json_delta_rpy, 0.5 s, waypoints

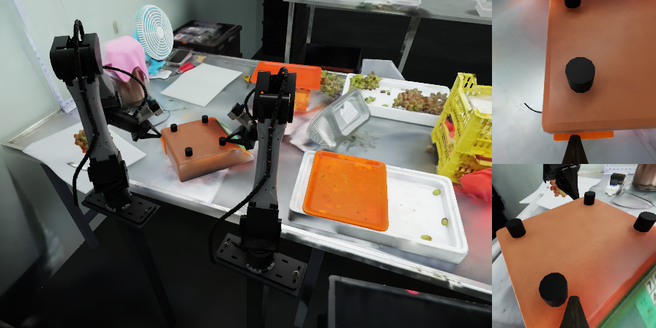R 378 66 99, -27 88 -39, 96 27 -5, 0. L 315 323 81, 56 -48 -67, -67 -74 -3, 0. Camera -364 -346 731, 68 32 -66, 42 -91 0

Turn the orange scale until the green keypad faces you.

{"right": {"position": {"x": 6.2, "y": -0.2, "z": 1.8}, "rotation": {"roll": -3.6, "pitch": -1.2, "yaw": 0.5}}, "left": {"position": {"x": 3.5, "y": 1.3, "z": -14.1}, "rotation": {"roll": 1.2, "pitch": 3.3, "yaw": -0.3}}}
